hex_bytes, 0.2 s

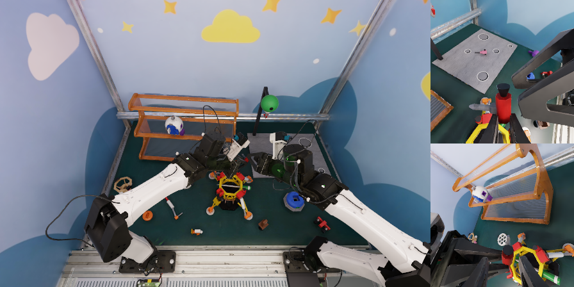R 148 574 413, -57 42 71, 75 62 24, 34. L 115 607 415, 80 49 34, 47 -16 -87, 14. Camera 882, 2 77 64, 100 -2 0

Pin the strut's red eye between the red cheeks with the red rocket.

7F48088137F17F2805A0E800800800800800800FFF
